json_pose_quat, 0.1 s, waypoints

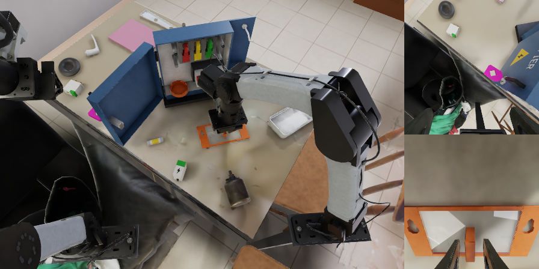R 303 -55 20, 0 0 -100, 18 -98 0, 30. L 266 359 304, 46 2 -89, 2 -100 -1, 92. Camera -60 53 693, 46 -5 -88, -6 -100 2
{"right": {"position": [0.303, -0.055, 0.020], "rotation": [0.002, -0.996, -0.093, -0.002], "gripper": 0.030}, "left": {"position": [0.266, 0.359, 0.304], "rotation": [0.008, -0.971, -0.009, -0.239], "gripper": 0.092}}

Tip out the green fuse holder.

{"right": {"rotation": [0.001, -0.996, -0.092, -0.001]}, "left": {"rotation": [0.008, -0.971, -0.009, -0.240]}}
